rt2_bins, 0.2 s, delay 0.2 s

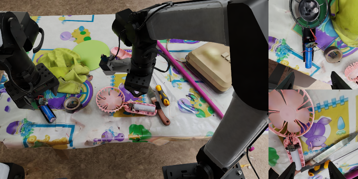R 274 -87 70, 7 -1 -100, 93 -35 6, 60. L 240 188 85, 0 -6 -100, 58 -81 5, 65. Camera -84 -1 570, 57 -12 -82, -12 -99 6

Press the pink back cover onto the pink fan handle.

0 168 136 130 140 126 109 92 131 123 140 104 106 143 78
